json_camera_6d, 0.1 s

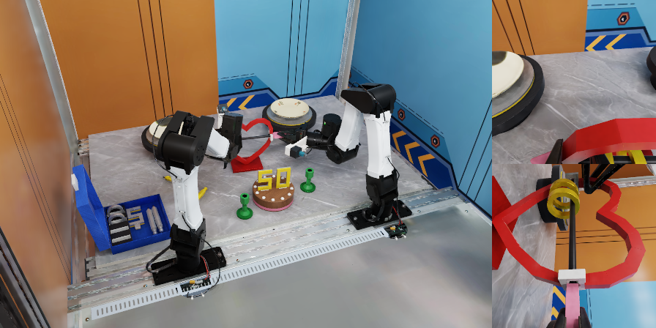R 122 -100 1465, -95 -17 27, 0 -84 -54, 10. L -79 -101 1418, -18 -28 94, 98 -12 15, 23. Camera 920, 0 -80 -60
{"right": {"position": [0.122, -0.100, 1.465], "rotation": [-0.314, 0.510, -0.801, -0.004, -0.844, -0.536], "gripper": 0.010}, "left": {"position": [-0.079, -0.101, 1.418], "rotation": [-0.067, -0.953, -0.296, 0.982, -0.116, 0.148], "gripper": 0.023}}

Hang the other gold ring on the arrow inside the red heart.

{"right": {"position": [0.121, -0.098, 1.466], "rotation": [-0.313, 0.498, -0.809, -0.006, -0.853, -0.522], "gripper": 0.000}, "left": {"position": [-0.080, -0.101, 1.418], "rotation": [-0.067, -0.953, -0.296, 0.982, -0.115, 0.149], "gripper": 0.022}}
